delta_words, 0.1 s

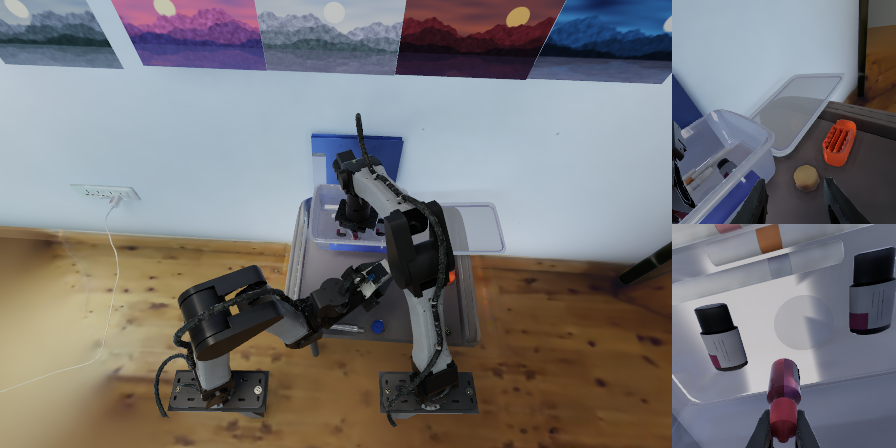R 51 850 498, 0 100 -1, 96 -1 -29, 16. L 112 786 358, 77 14 62, 59 21 -78, 39. Camera 913, 0 85 52, 100 0 0

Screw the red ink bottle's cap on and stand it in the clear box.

R left 2 down 6 away 5 tipaway 1 ccw 1 tipleft 1 close 4 L up 2 tipaway 0 open 1
